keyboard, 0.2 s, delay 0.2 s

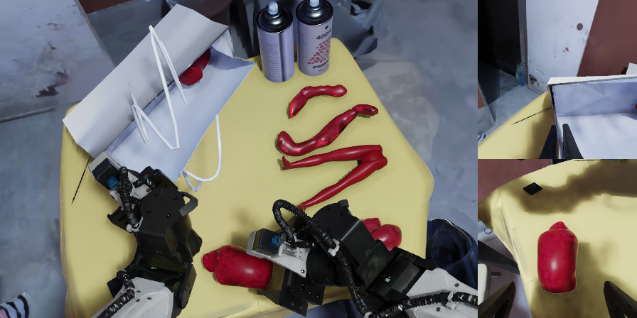R -46 777 192, -78 60 18, 24 1 97, 89. L -282 678 328, -65 11 75, 74 -14 66, 6. Camera 861, -11 89 44, 99 12 0

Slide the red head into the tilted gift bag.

R> a13 f21 q1 x1 L> f1 x6
